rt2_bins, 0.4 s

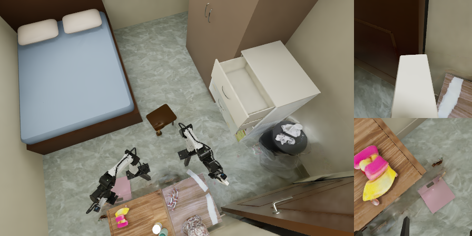R 177 -457 405, 39 -35 -85, -64 -77 2, 94. L 326 343 430, 79 37 -48, 41 -91 -2, 16. Camera 319 6 1778, -37 14 -92, 35 94 0

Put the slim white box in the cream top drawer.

0 128 128 128 128 128 128 0 83 206 141 128 123 189 227
